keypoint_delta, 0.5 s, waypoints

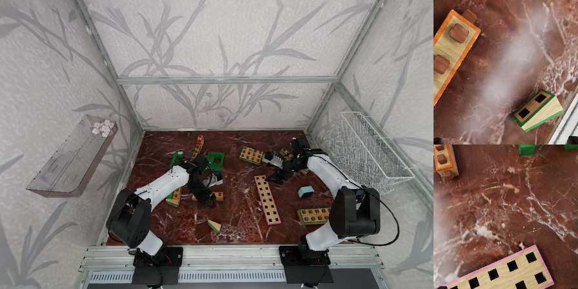R 242 737 441, -64 75 17, 29 3 96, 84. L -43 781 321, 40 90 -16, 53 -37 -76, 84. Camera 886, -1 77 64, 100 1 0

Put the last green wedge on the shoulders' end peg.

R500500500501500504499500496 L566493449447556543352487457
